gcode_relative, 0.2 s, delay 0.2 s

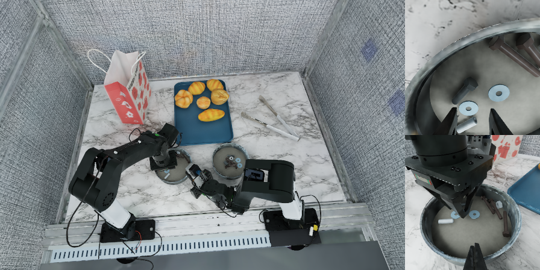R 192 71 51, 67 68 -29, 71 -71 -3, 0. L 238 161 25, 3 -2 -100, 15 -99 2, 34. Camera -142 14 935, 50 -1 -87, -6 -100 -2

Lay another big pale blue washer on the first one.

T1 G91 G1 X0.3 Y0.0 Z0.0
T2 G91 G1 X0.5 Y-0.3 Z0.0 A0.0 B0.0 C0.2 S13.4
